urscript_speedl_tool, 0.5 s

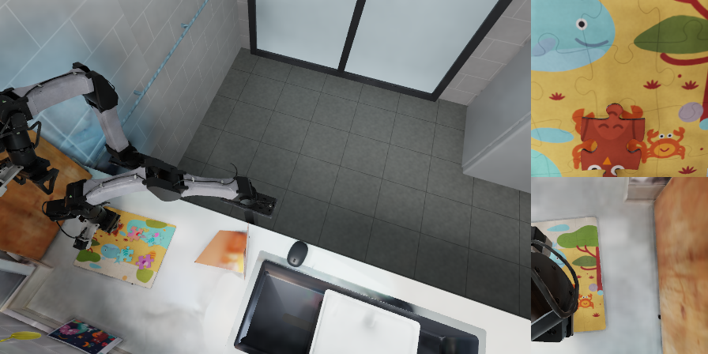R -669 823 365, -15 88 -44, -94 2 35, 92. L -561 1063 322, -11 99 -2, -93 -10 35, 61. Camera 1323, 0 90 43, 100 0 0

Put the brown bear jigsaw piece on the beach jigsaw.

speedl(in_tool([0.000, 0.000, 0.000, 0.00, 0.00, 0.00]), a=5) # right
rq_move(0) # right
speedl(in_tool([0.000, 0.001, 0.004, 0.00, 0.00, 0.00]), a=5) # left
rq_move(84) # left
